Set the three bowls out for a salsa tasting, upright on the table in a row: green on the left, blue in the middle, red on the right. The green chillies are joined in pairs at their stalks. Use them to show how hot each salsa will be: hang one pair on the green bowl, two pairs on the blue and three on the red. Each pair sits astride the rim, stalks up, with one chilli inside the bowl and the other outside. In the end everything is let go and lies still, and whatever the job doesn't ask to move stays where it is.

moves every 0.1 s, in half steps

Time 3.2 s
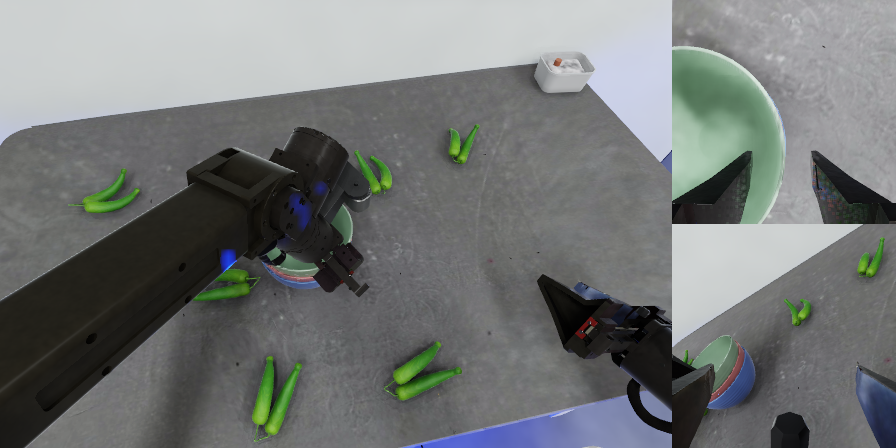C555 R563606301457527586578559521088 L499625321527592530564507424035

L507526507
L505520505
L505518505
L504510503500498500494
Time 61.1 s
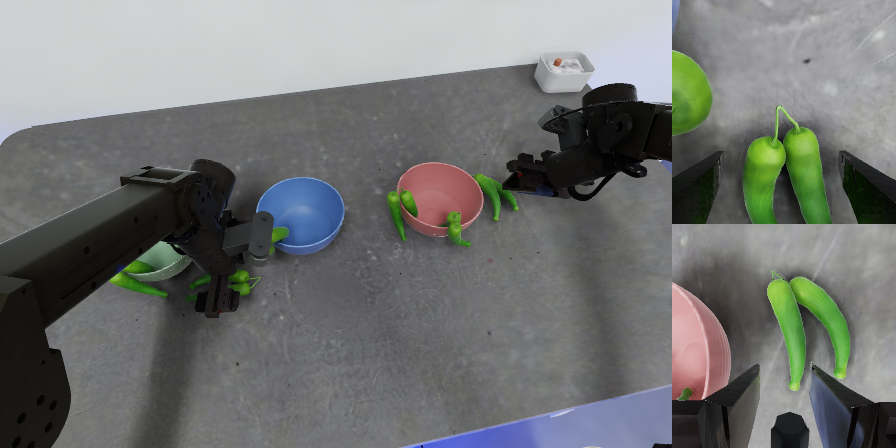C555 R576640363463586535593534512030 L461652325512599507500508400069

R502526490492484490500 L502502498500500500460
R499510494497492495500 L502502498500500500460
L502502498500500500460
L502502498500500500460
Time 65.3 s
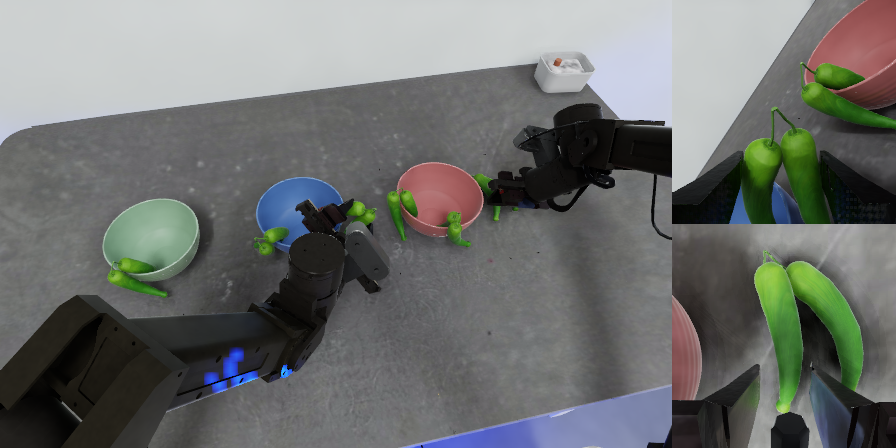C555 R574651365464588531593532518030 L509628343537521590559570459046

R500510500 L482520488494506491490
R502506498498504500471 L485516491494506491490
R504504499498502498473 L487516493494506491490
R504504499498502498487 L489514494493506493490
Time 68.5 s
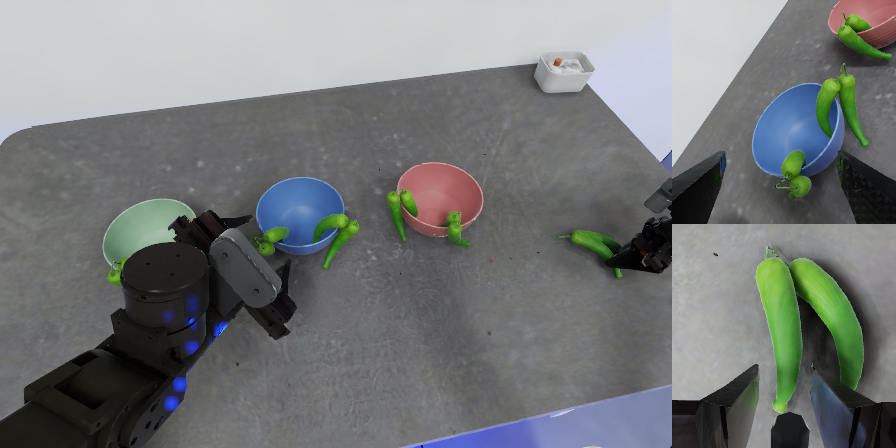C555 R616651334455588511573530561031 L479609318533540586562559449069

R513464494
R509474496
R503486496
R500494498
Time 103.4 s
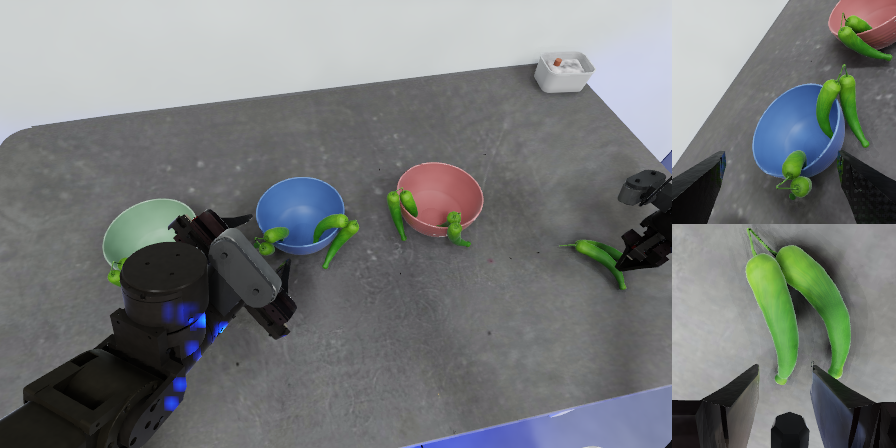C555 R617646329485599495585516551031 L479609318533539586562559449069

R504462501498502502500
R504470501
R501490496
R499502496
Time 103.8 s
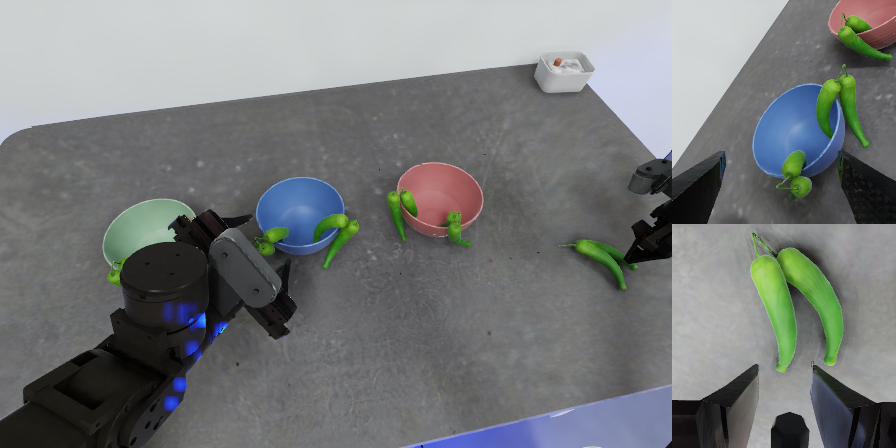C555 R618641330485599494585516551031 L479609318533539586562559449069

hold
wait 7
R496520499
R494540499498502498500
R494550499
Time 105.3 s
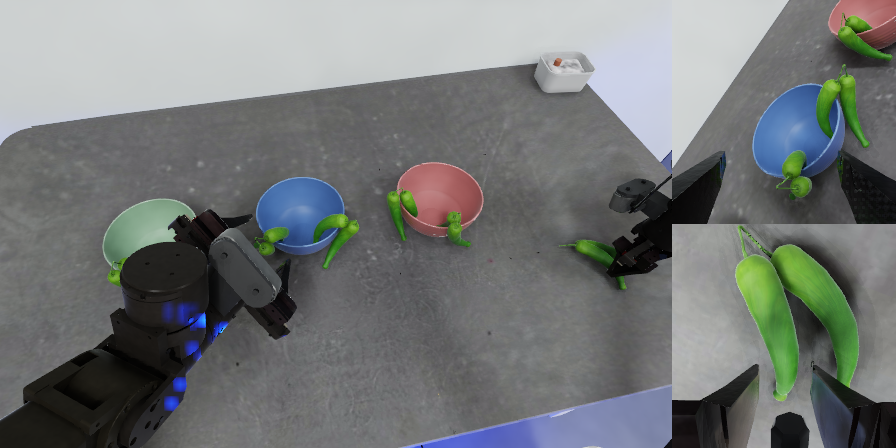C555 R616652329484599493585517550030 L479609318533539586562559449069

R500508500500500498495
R500502500500500498470
R500502500500500498473
R500502498500500500487
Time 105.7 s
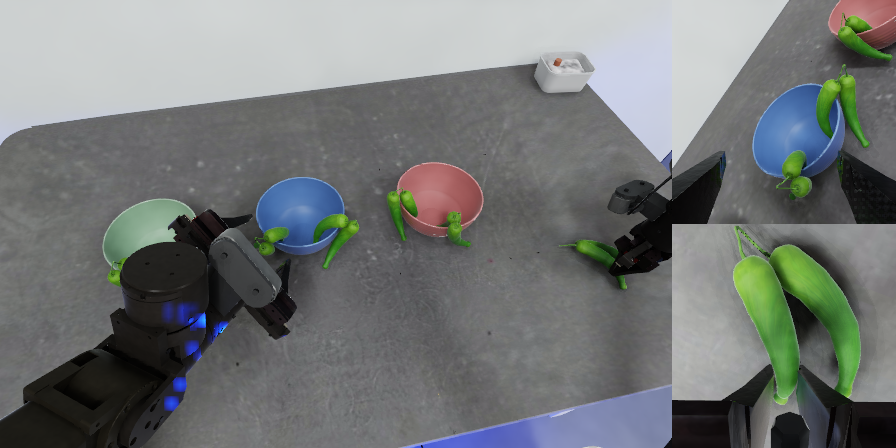C555 R617652329485599494585516550014 L479609318533539586562559449069

R500502498500500500486
R500490500500500500486
R500478500
R502474482
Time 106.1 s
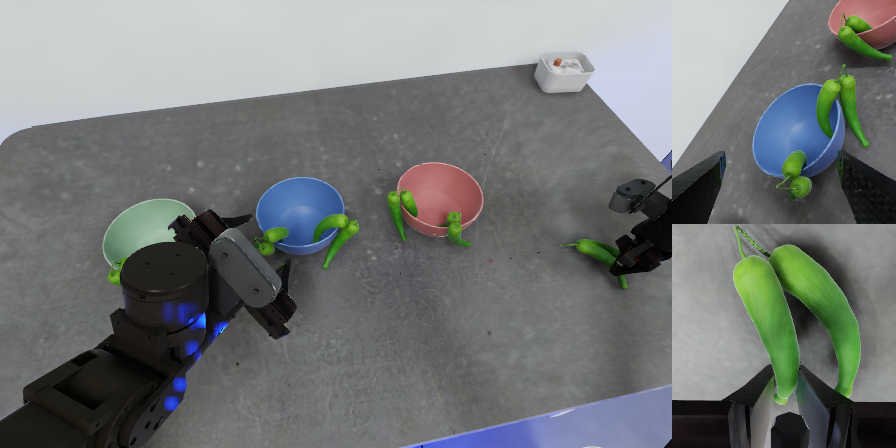C555 R616651329484599494585517549014 L479609318533539586562559449069

R505476466502500500490
R504496468
R503514482502498500490
R501520496
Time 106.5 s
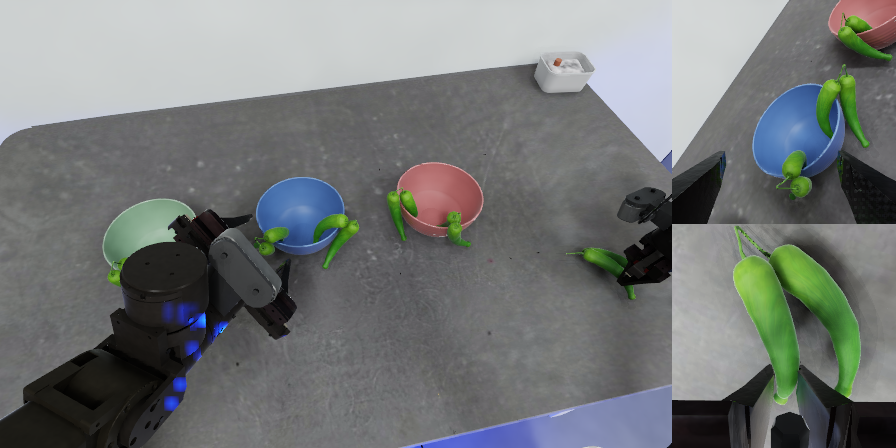C555 R617651324484599494586517549014 L479609318533539586562559449069

R504518503
R503510505
R502504502
R500500500502498500518
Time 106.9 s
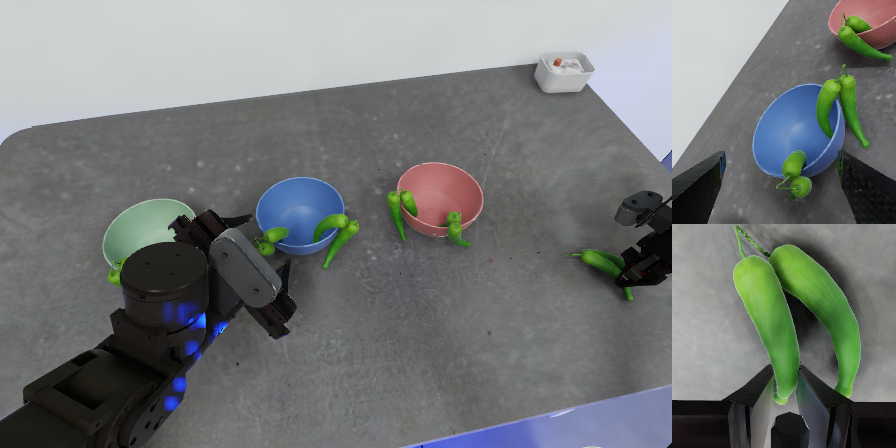C555 R617652324485599495585516549015 L479609318533539586562559449069

R500500500502498500518
R500500500500498500515
hold
R504484503
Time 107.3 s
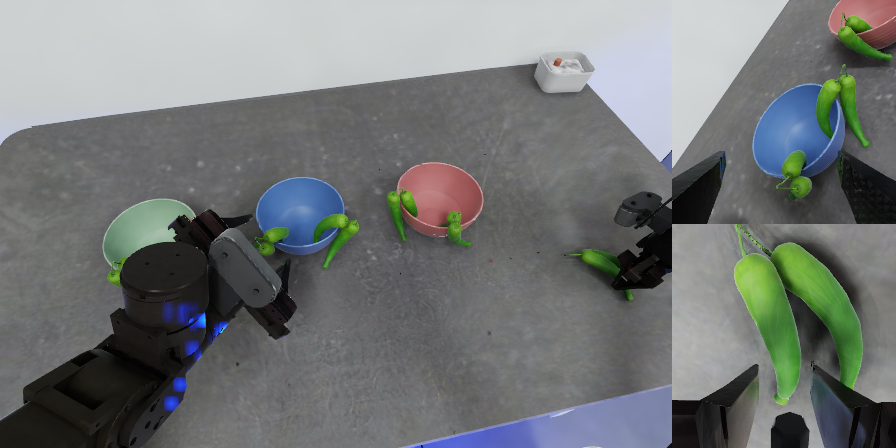C555 R617652324485599495585516550031 L479609318533539586562559449069

R505470503
R501456506495488497500
R496450511487474491500
R478460528477454483523
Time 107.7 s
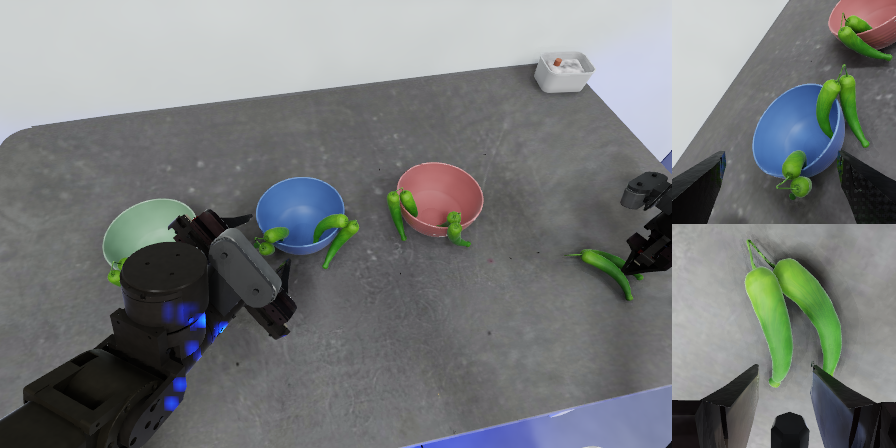C555 R617644328490599490580514558036 L479609318533539586562559449069

R464474538467442479523
R459482543464436477520
R462484539462436476509
R479494522467446479505
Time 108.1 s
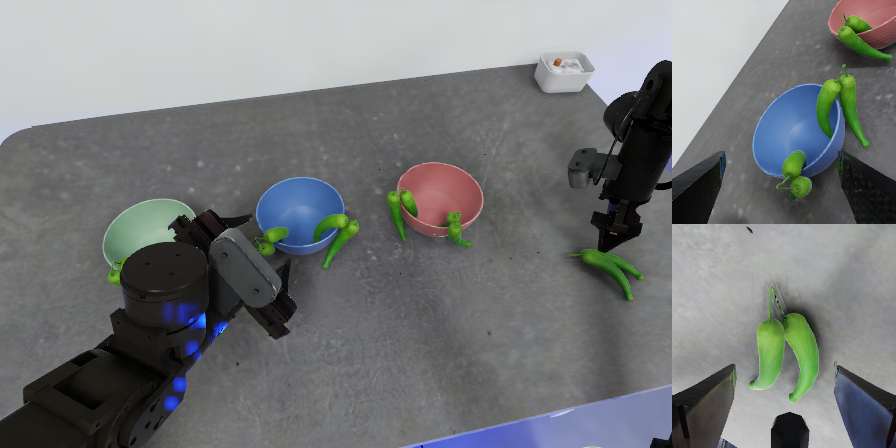C555 R609641338511595472554518582061 L479609318533539586562559449069

R488504508471454482500
R500504498482474490500
R503502496491488496500
R503500495494496499500
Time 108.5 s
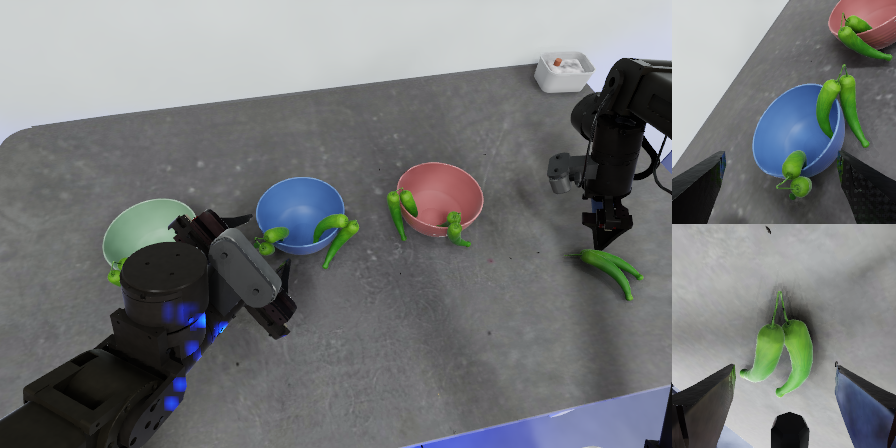C555 R608641339521592467542522588062 L479609318533539586562559449069

R503500495
R503502495
R503502495
R501502496
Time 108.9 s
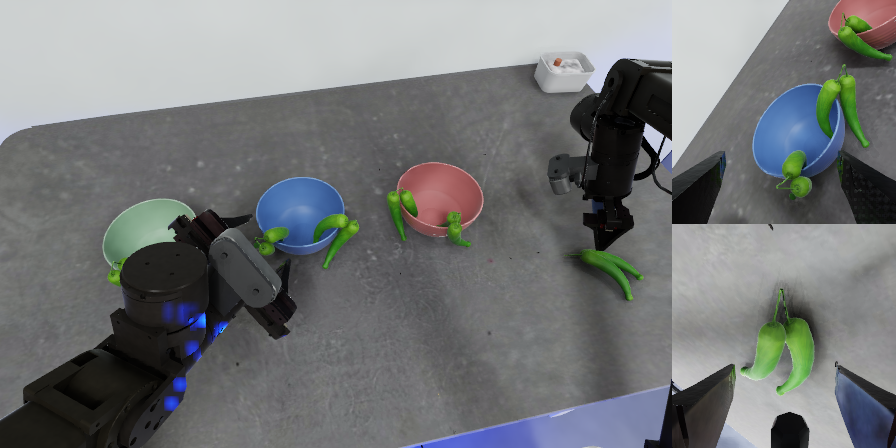C555 R609641339521591465542524588062 L479609318533539586562559449069

hold
hold
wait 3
R501514496499498496500
R504530493495496493500
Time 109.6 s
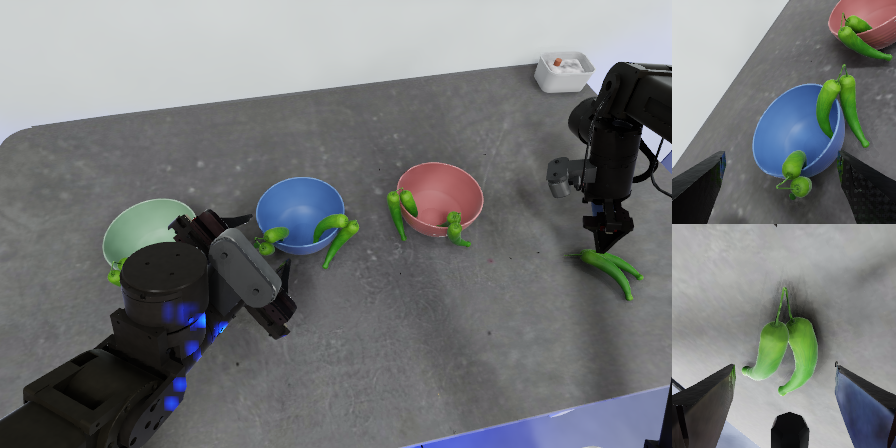C555 R609643338523590464541525588062 L479609318533539586562559449069

R505538493497498493500
R507538493
R507532493
R507526495
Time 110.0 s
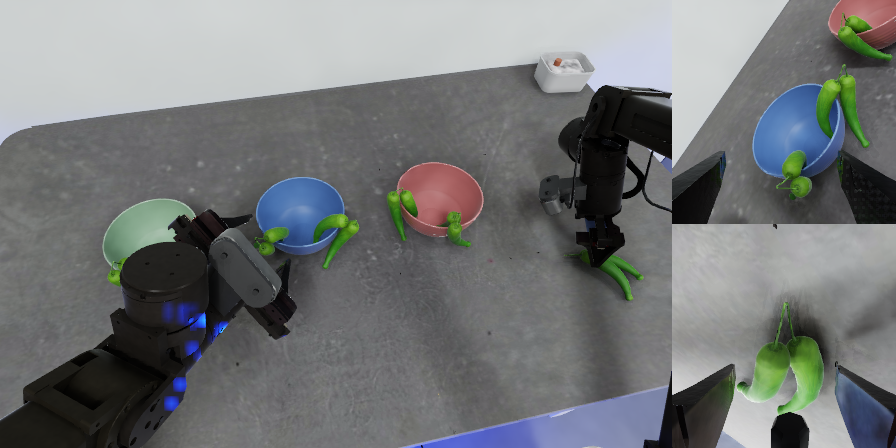C555 R610650336525589462541526588062 L479609318533539586562559449069

R506518499
R506514501
R504506501502500498495
R504502501502498500495
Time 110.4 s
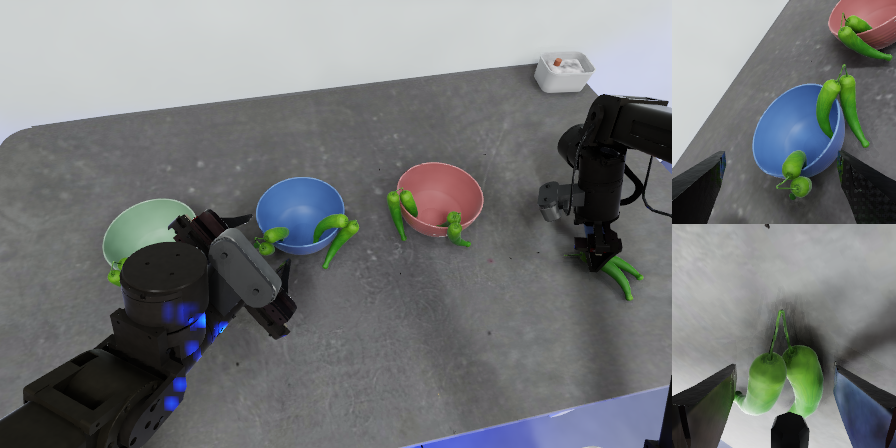C555 R610652335525589462541525588059 L479609318533539586562559449069

R502498502502500500460
R502498502502500500460
R502498502502500500460
R502498502502500500460
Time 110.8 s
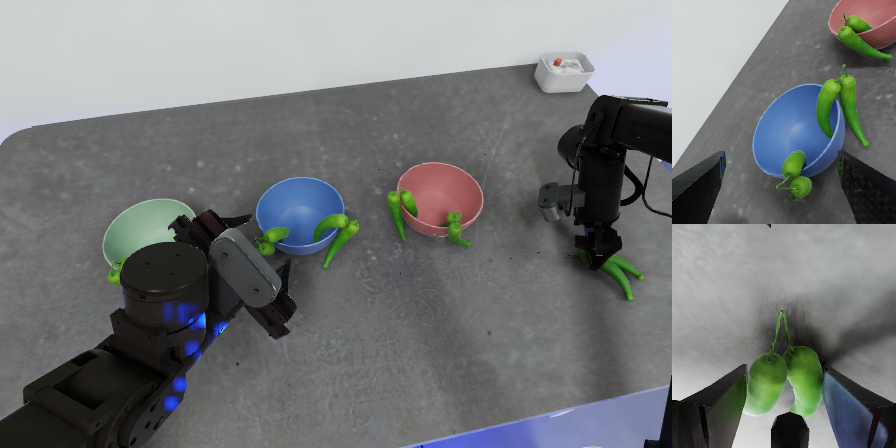C555 R611652335525589462541526588046 L479609318533539586562559449069

R502486502502500500460
R500474502
R500454500
R498442498
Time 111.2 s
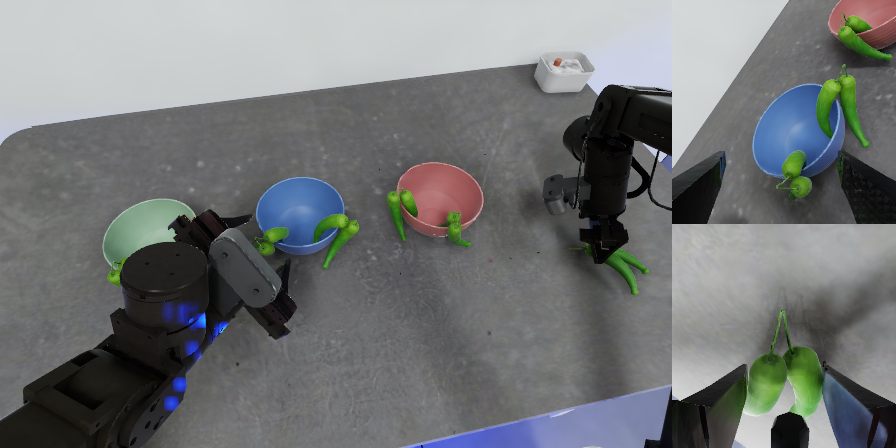C555 R611647336526590464541524588046 L479609318533539586562559449069

R487436506522512502490
R473436513546524507490
R455442532563530512490
R444450544566528515490
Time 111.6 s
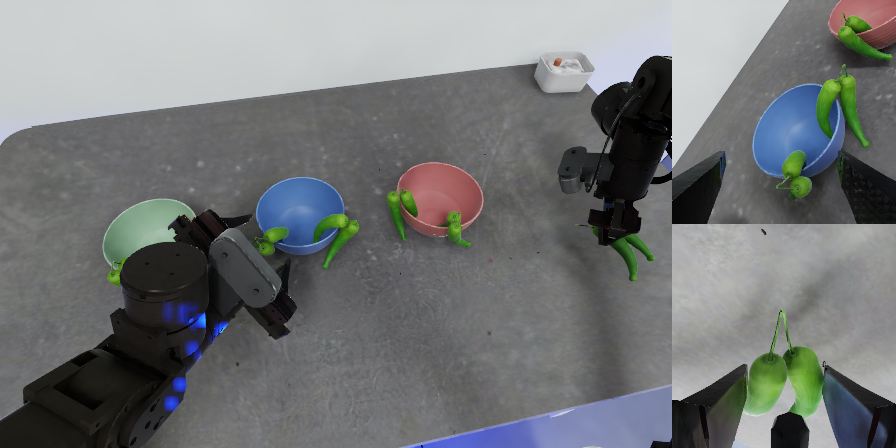C555 R606635338519597487551502586046 L479609318533539586562559449069

R432456554567524521490
R425452559568522526490
R422450564569520530490
R420450566569516532490
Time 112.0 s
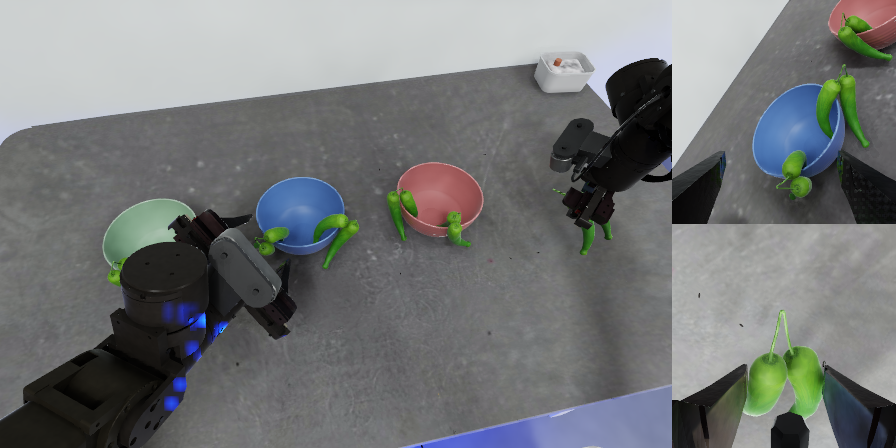C555 R593626346504596526562477575046 L479609318533539586562559449069

R417450567566512538490
R417446569567510542490
R417444571566506546490
R415440569564502545490
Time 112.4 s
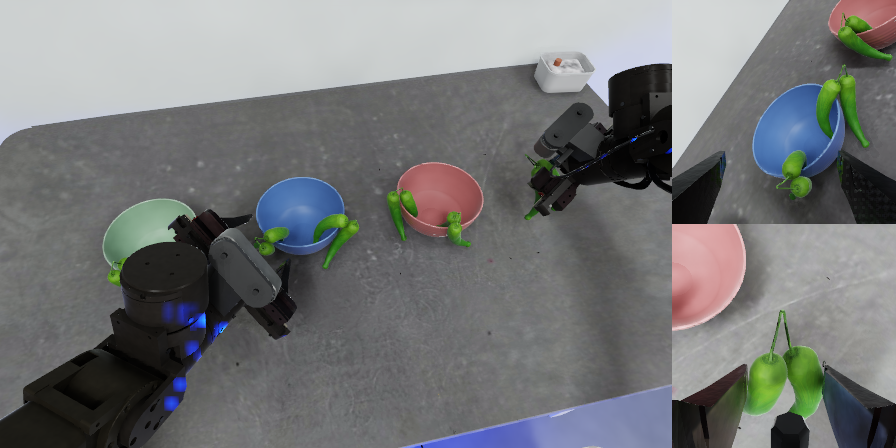C555 R578619356485578560572468561046 L479609318533539586562559449069

R420442566562498547490
R425444561560496547490
R437454553557494544490
R442460546553490541490
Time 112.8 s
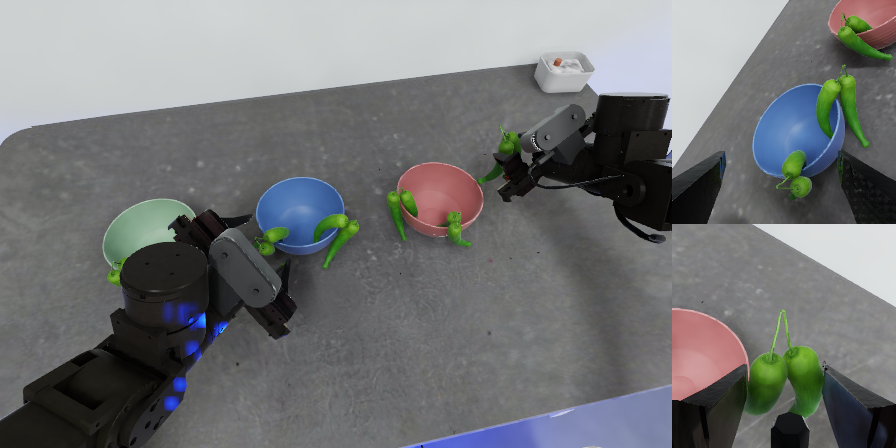C555 R565614365465549580579469553046 L479609318533539586562559449069

R459480535544490535490
R469490524539492532490
R483488515527496520490
R492480509516498511490
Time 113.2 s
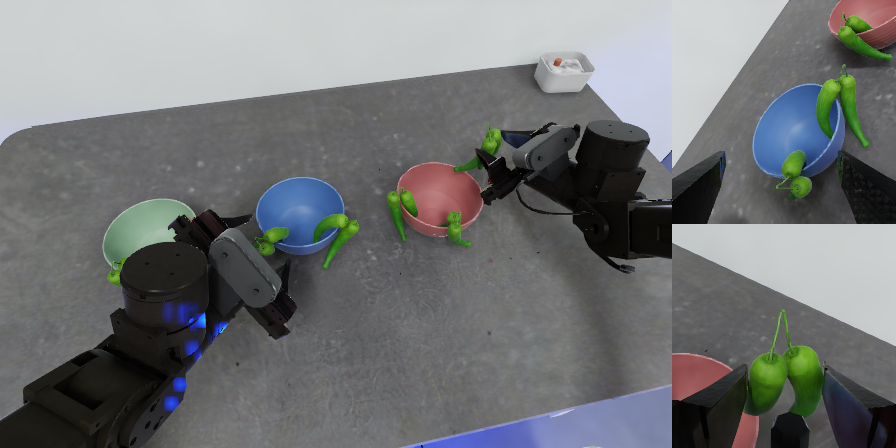C555 R560615369456528585581472551046 L479609318533539586562559449069

R497478505509500504490
R498488502505500503490
R498490502
R500490502
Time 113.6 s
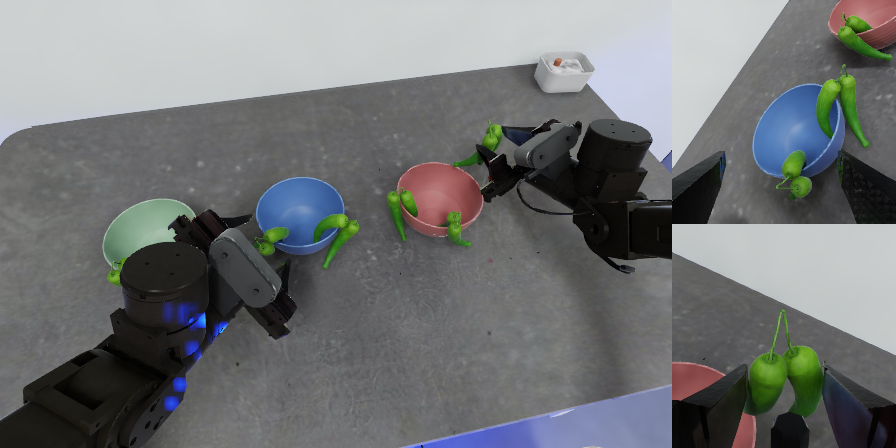C555 R560614369456526586582472551046 L479609318533539586562559449069

R498492502
R498496502
hold
hold
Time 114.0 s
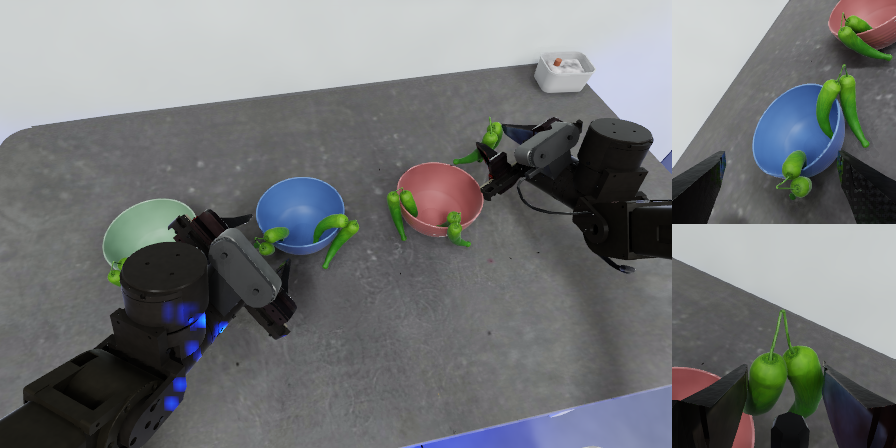C555 R560613369456525586582472550046 L479609318533539586562559449069

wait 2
R500522500
R500546500
R493564505498504502490
R486564509497506505490
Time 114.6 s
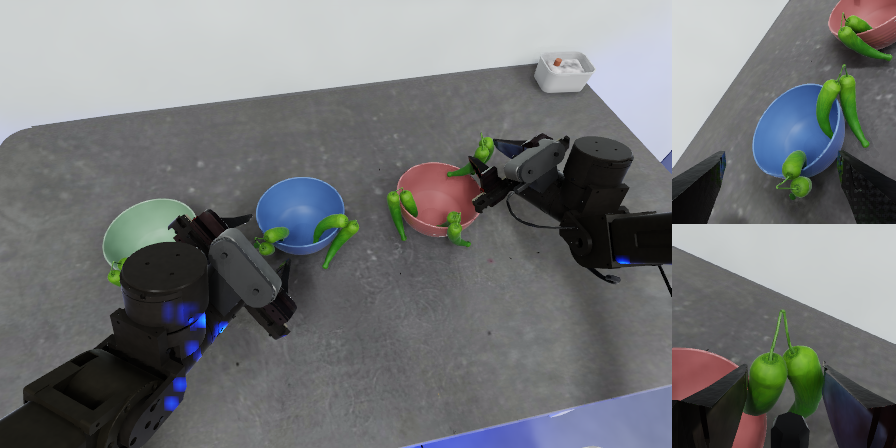C555 R559622370456526586582474550046 L479609318533539586562559449069

R489552516486508518490
R496542520475508532490
R501528516473508533490
R504528511471506531490
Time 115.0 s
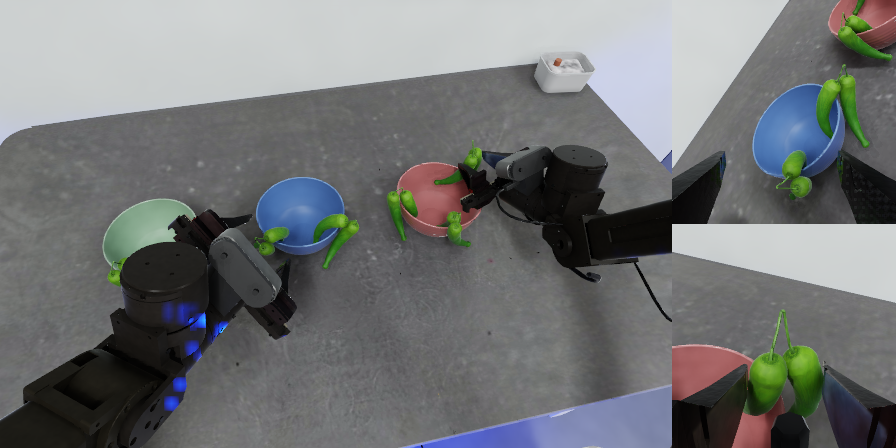C555 R558630373455530584587494548046 L479609318533539586562559449069

R503524507475506526490
R503520505479506522490
R503516505482506519490
R503514505485504515490
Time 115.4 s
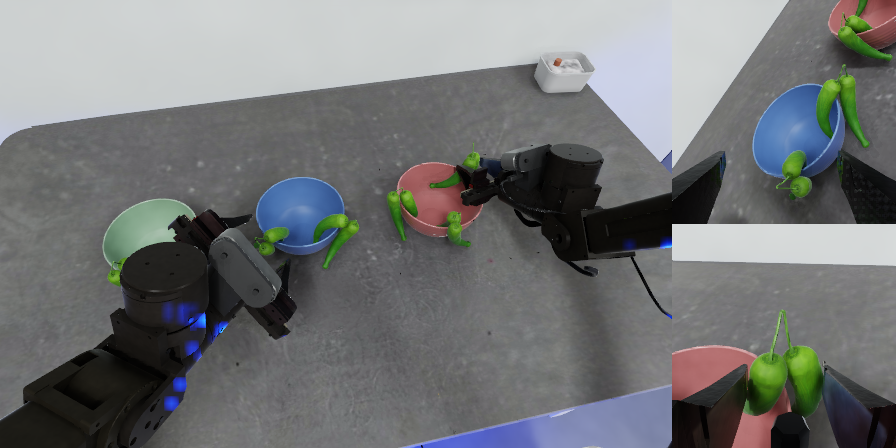C555 R558633373454534582589512545046 L479609318533539586562559449069

R504508503490502510490
R502504500495500505490
R502502500498500502521
R502500500498500500521
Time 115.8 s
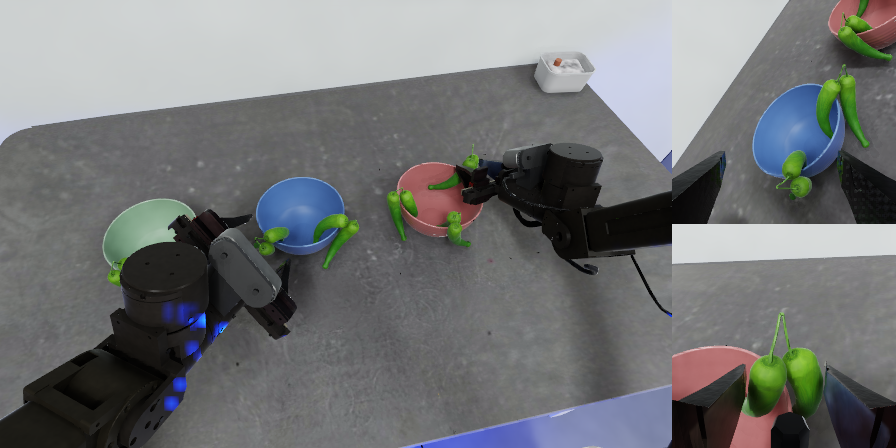C555 R558634373453535581588517544055 L479609318533539586562559449069

R502502500500500498517
hold
R507490493
R511480486
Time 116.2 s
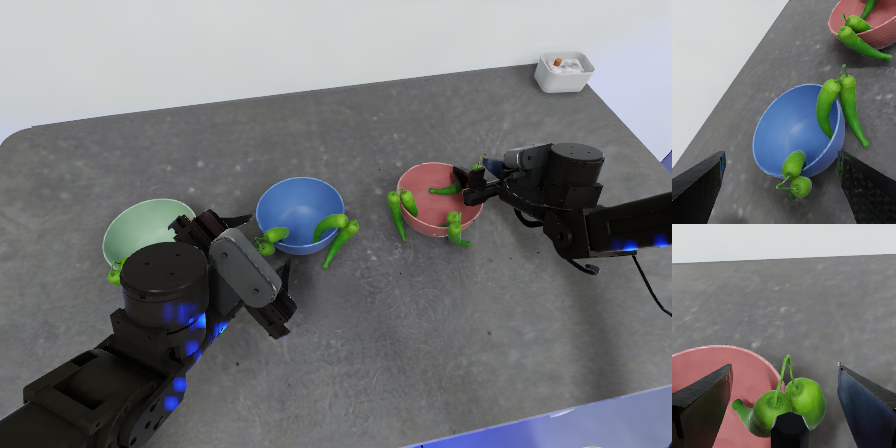C555 R558633373454535581589517543065 L479609318533539586562559449069

R518464473
R520456463
R524436442491506496500
R523422425484512491500
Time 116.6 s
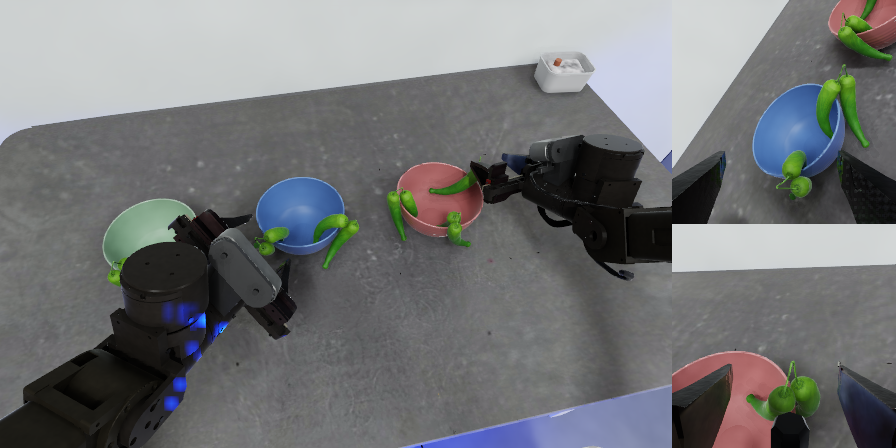C555 R562621365455536582590517541065 L479609318533539586562559449069

R520430420482514488500
R518452420480512488500
R515476434483508493500
R512482451489504496500
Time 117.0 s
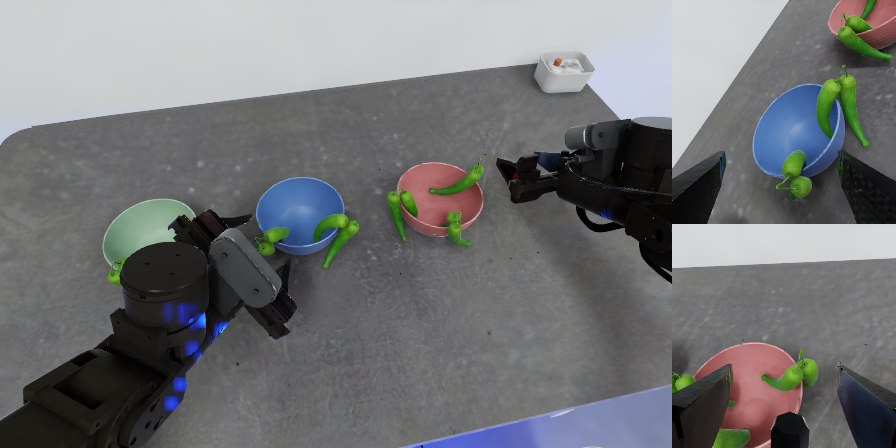C555 R565609352463545581593515534065 L479609318533539586562559449069

R505496473495502497500
R504500489
R503504496
hold
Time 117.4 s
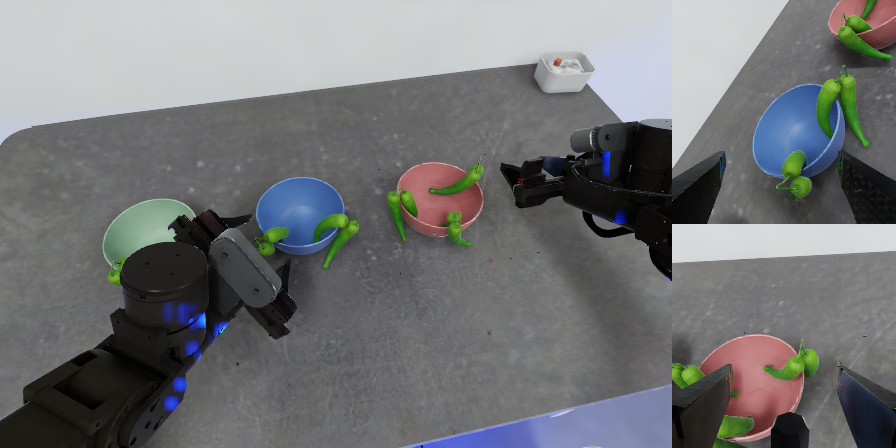C555 R566609350463546581593516533065 L479609318533539586562559449069

hold
hold
hold
hold
hold
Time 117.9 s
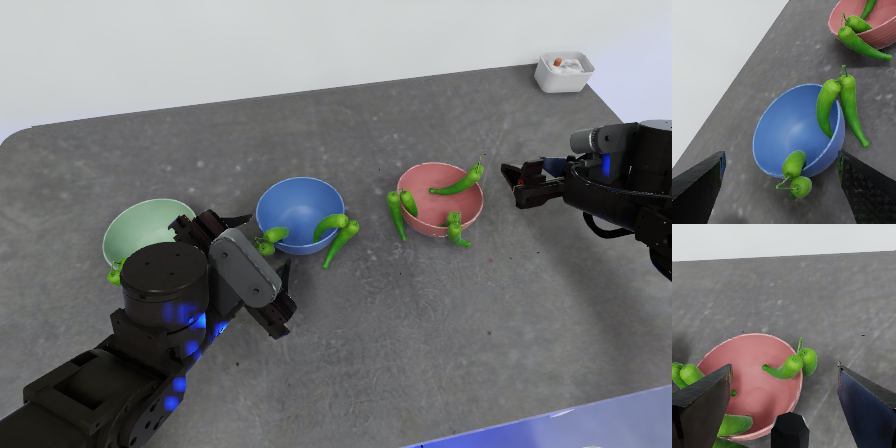C555 R566609350464546581593515533065 L479609318533539586562559449069

hold
hold
hold
hold
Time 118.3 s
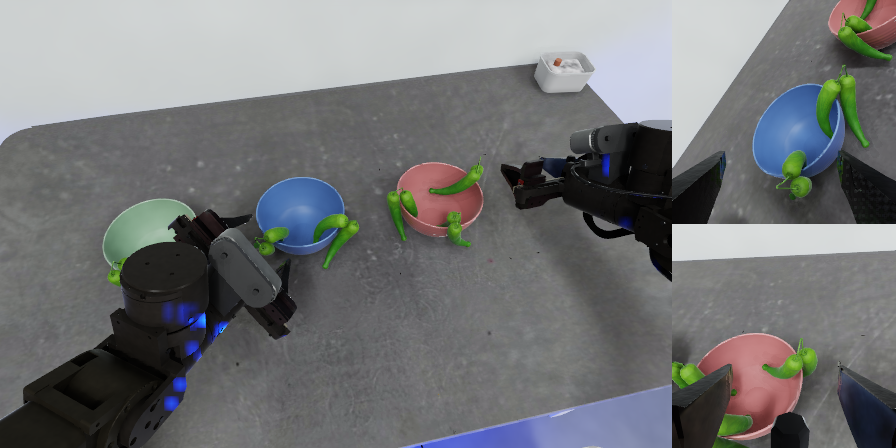C555 R566609350464546581593515533065 L479609318533539586562559449069

hold
hold
hold
hold
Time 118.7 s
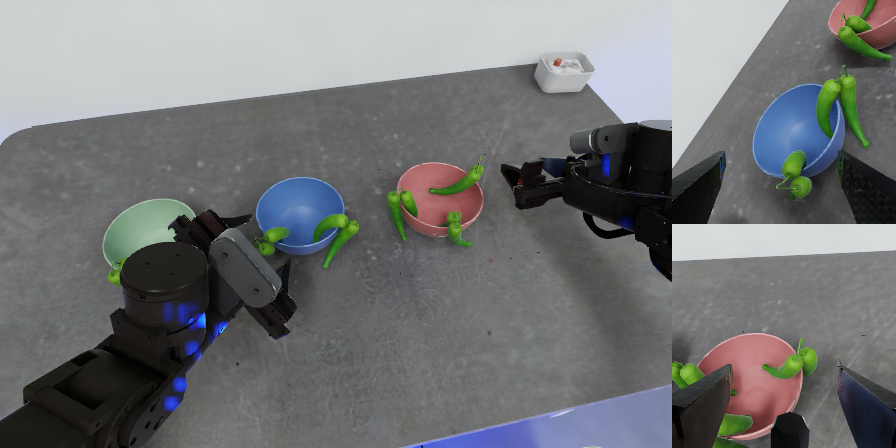C555 R566609350464546581593515533065 L479609318533539586562559449069

done
